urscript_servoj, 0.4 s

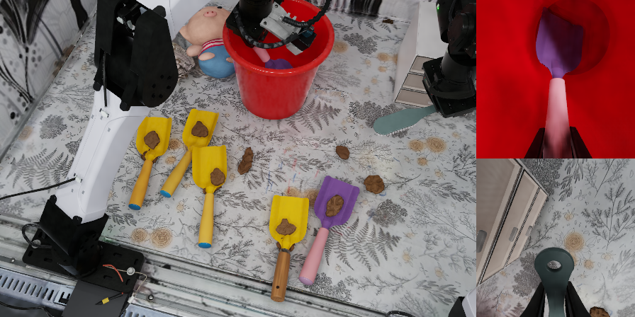R joints 13 109 89 -56 13 77, 408 -245 115, 26 -17 -95, -88 -44 -17, 21. L joints -24 135 138 -83 -9 81, 459 120 148, 23 9 -97, -94 27 -20, 24. Camera -148 -19 729, 49 14 -86, 26 -97 -1
servoj([0.2304, 1.9097, 1.5483, -0.9710, 0.2237, 1.3400]) # right
rq_move(197) # right
servoj([-0.4155, 2.3552, 2.4123, -1.4444, -0.1486, 1.4077]) # left
rq_move(190) # left

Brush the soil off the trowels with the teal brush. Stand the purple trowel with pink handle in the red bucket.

rq_move(255) # right
servoj([-0.4160, 2.3468, 2.3444, -1.3932, -0.1547, 1.3996]) # left
rq_move(133) # left
